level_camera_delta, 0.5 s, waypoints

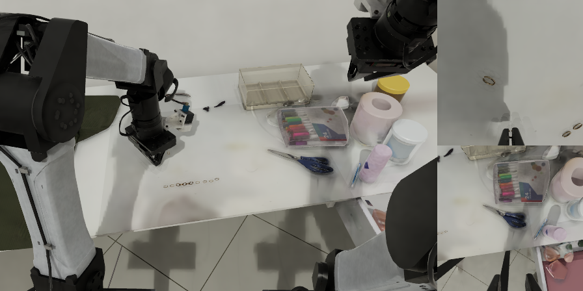R 221 266 400, -2 90 43, 100 2 1, 23. L -151 536 451, -2 100 -5, 71 -2 -70, 5. Camera 560, 0 73 68, 100 1 0

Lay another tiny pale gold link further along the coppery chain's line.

R500500500500500500501 L513490444506569498497
